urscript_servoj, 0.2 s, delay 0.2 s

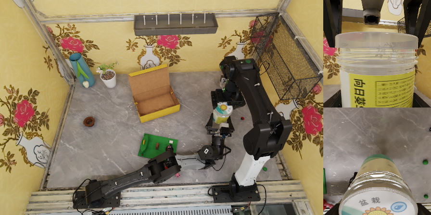R joints 6 105 111 -95 0 10, 326 -270 223, 0 -1 -100, -6 -100 1, 81. L joints -73 178 139 81 -54 38, 316 -270 151, 90 -19 40, -19 -98 -2, 72. Camera -122 11 919, 55 0 -84, -3 -100 -2
servoj([0.1063, 1.8258, 1.9286, -1.6630, 0.0029, 0.1726]) # right
rq_move(22) # right
servoj([-1.2828, 3.0993, 2.4334, 1.4083, -0.9344, 0.6608]) # left
rq_move(49) # left

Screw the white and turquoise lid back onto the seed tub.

servoj([0.1058, 1.8410, 1.9235, -1.6655, 0.0075, 0.1717]) # right
rq_move(43) # right
servoj([-1.2824, 3.0993, 2.4334, 1.4100, -0.9365, 0.6608]) # left
rq_move(78) # left
